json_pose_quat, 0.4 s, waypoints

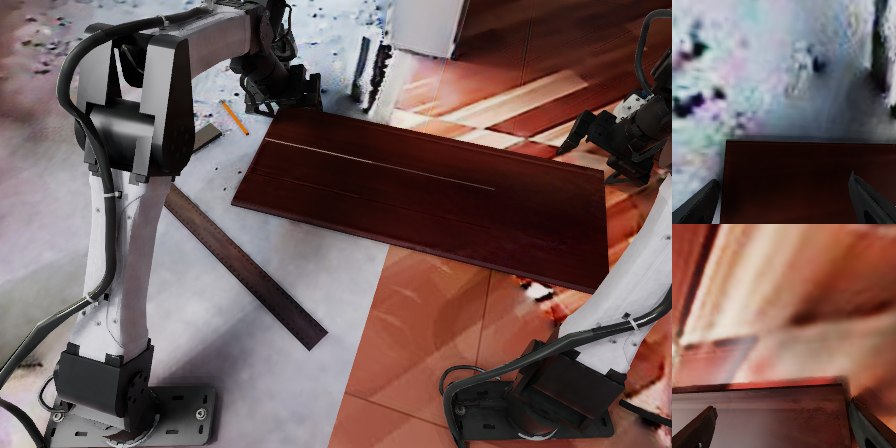R 391 -445 26, 26 13 -96, -49 -84 -24, 92. L 527 62 28, 28 -32 -90, -16 -94 28, 92. Camera -106 2 617, 54 -2 -84, -2 -100 1
{"right": {"position": [0.391, -0.445, 0.026], "rotation": [0.097, -0.953, 0.266, -0.112], "gripper": 0.092}, "left": {"position": [0.527, 0.062, 0.028], "rotation": [0.156, 0.974, -0.060, 0.153], "gripper": 0.092}}

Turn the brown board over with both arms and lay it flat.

{"right": {"position": [0.394, -0.422, 0.064], "rotation": [0.145, -0.943, 0.242, -0.178]}, "left": {"position": [0.514, 0.049, 0.060], "rotation": [0.193, 0.956, -0.083, 0.204]}}
